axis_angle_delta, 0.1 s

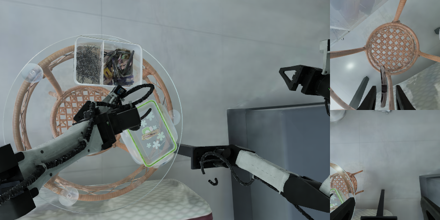R 274 -445 413, 47 0 -88, 0 -100 0, 94. L 150 54 116, 18 -14 -97, -58 -81 1, 28. Camera 142 202 898, 3 -44 -90, 1 -90 44

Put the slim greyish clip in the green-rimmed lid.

right position: 0.0 0.0 0.0; gripper: 9.4
left position: 0.6 0.4 -0.2; rotation: -0.04 -0.56 0.83 1.8; gripper: 3.0
